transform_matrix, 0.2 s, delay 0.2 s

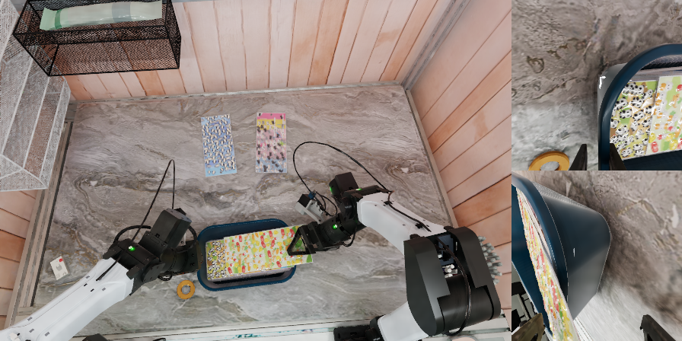R 217 -148 54, -22 69 -69, 18 -67 -72, 79. L 210 112 63, 13 -33 -93, 5 -94 34, 17. Camera 55 -32 861, 43 -2 -90, -7 -100 -1
right matrix: 0.958 0.183 -0.221 0.217 0.286 -0.666 0.689 -0.148 -0.021 -0.723 -0.691 0.054; gripper: 0.079
left matrix: 0.990 0.053 0.134 0.210 0.096 -0.937 -0.335 0.112 0.108 0.344 -0.933 0.063; gripper: 0.017

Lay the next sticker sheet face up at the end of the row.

right matrix: 0.996 0.044 -0.081 0.219 0.092 -0.448 0.889 -0.150 0.003 -0.893 -0.450 0.076; gripper: 0.065
left gripper: 0.016
